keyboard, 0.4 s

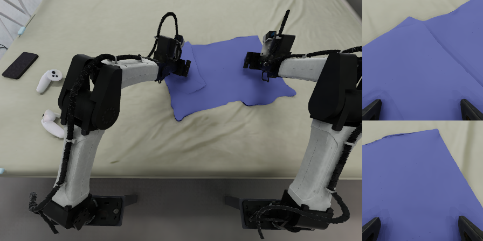R 363 507 556, 8 59 80, 100 0 -10, 94. L -8 509 533, 33 60 73, 91 -1 -41, 94. Camera 531, 0 91 42, 100 0 0

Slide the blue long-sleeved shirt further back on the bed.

R> a1 r24 w24 i2 L> r26 w23 i2 l1
